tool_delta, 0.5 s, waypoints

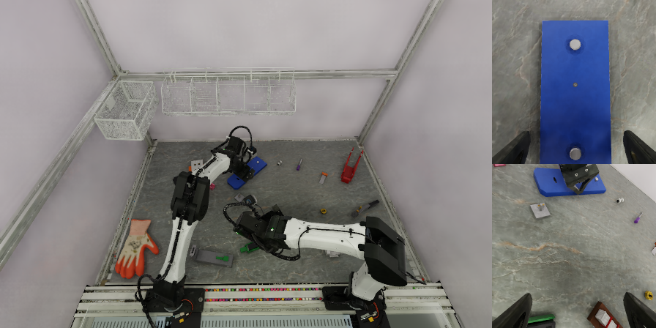R 58 758 367, 2 67 75, 85 -41 34, 92. L -14 848 640, 35 87 35, 70 0 -71, 89. Camera 881, -1 78 63, 100 1 0

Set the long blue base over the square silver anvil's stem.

R500499499500501500500 L503497511500501501502
